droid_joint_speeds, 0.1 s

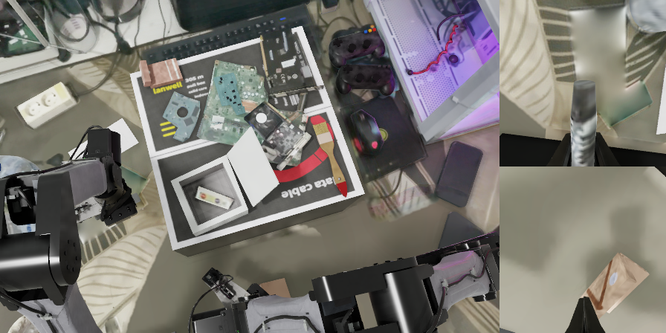R joints 86 136 74 -27 2 54, 29 72 90, 3 2 -100, 53 -85 0, 0. L joints -10 126 59 -24 -8 -111, 321 283 104, 0 14 -99, 98 18 3, 22. Camera 81 56 1038, 25 -7 -97, -28 -96 0

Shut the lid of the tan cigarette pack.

[0.00, 0.01, -0.01, 0.01, -0.01, 0.04, 1.00, -0.04, -0.56, -0.12, -0.33, 0.05, 0.36, 0.87]
